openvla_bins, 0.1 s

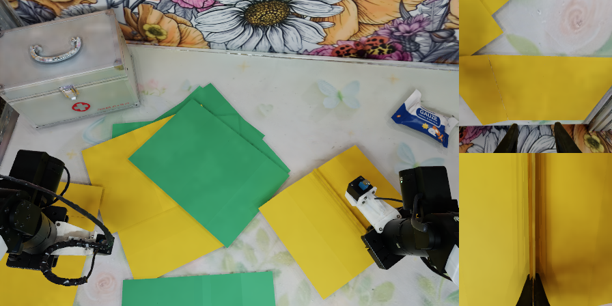R 269 162 700, -13 24 96, 84 -49 24, 2. L -324 163 660, -23 37 90, -9 91 -40, 39. Camera 772, 0 -40 -92

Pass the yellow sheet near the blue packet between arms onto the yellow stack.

128 128 128 128 128 128 0 128 128 128 128 128 128 107
